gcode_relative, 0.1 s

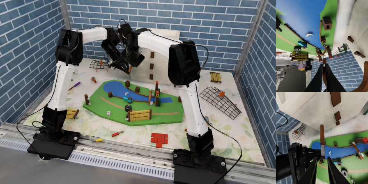R 384 46 213, 59 15 -79, -31 -86 -40, 26. L 398 78 152, -10 -62 -78, 89 -41 21, 9. Camera -467 -153 704, 77 15 -62, 20 -98 0

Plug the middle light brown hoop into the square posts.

T1 G91 G1 X0.7 Y0.2 Z-2.1
T2 G91 G1 X0.0 Y0.0 Z0.0 A0.0 B0.0 C0.0 S0.0
